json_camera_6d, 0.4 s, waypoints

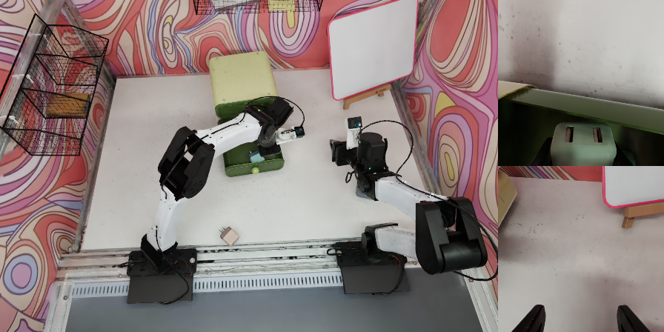R 297 -79 981, -14 -51 85, 98 -16 7, 58. L 69 -71 1033, 15 15 98, 19 96 -18, 41. Camera 933, -2 -47 -88
{"right": {"position": [0.297, -0.079, 0.981], "rotation": [-0.097, -0.843, -0.529, 0.985, -0.158, 0.070], "gripper": 0.058}, "left": {"position": [0.069, -0.071, 1.033], "rotation": [0.970, -0.216, -0.115, 0.193, 0.964, -0.181], "gripper": 0.041}}

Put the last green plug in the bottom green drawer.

{"right": {"position": [0.297, -0.078, 0.980], "rotation": [-0.093, -0.843, -0.529, 0.986, -0.150, 0.066], "gripper": 0.059}, "left": {"position": [0.071, -0.074, 1.042], "rotation": [0.968, -0.220, -0.116, 0.199, 0.965, -0.171], "gripper": 0.026}}
